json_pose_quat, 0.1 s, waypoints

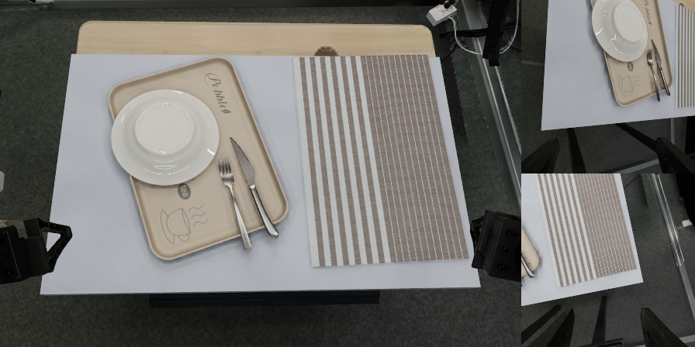R 264 -327 304, 48 -9 -87, -19 -98 0, 62. L 280 274 219, 45 -34 -82, 5 -91 41, 91. Camera 149 2 852, 33 -5 -94, -2 -100 5
{"right": {"position": [0.264, -0.327, 0.304], "rotation": [0.024, 0.964, -0.092, 0.250], "gripper": 0.062}, "left": {"position": [0.280, 0.274, 0.219], "rotation": [0.197, 0.952, 0.072, 0.223], "gripper": 0.091}}

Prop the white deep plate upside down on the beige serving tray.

{"right": {"position": [0.264, -0.327, 0.305], "rotation": [0.022, 0.964, -0.089, 0.249], "gripper": 0.063}, "left": {"position": [0.275, 0.272, 0.223], "rotation": [0.188, 0.953, 0.065, 0.227], "gripper": 0.092}}
